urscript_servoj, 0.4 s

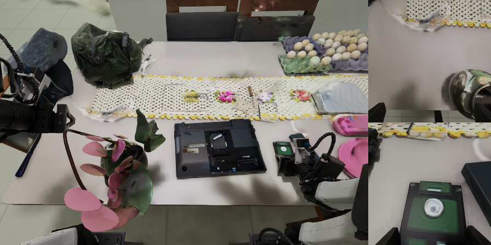R joints -30 93 15 38 -26 -21, 310 -405 16, 82 3 -58, 5 -100 1, 73. L joints 13 76 99 -83 6 12, 277 353 319, 50 1 -87, -1 -100 -2, 94. Camera 3 3 719, 56 1 -83, 1 -100 -1
servoj([-0.5298, 1.6252, 0.2617, 0.6677, -0.4577, -0.3701]) # right
rq_move(56) # right
servoj([0.2185, 1.3313, 1.7234, -1.4493, 0.0979, 0.2017]) # left
rq_move(0) # left

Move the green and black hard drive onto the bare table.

servoj([-0.5359, 1.6497, 0.2226, 0.7489, -0.5257, -0.3701]) # right
rq_move(17) # right
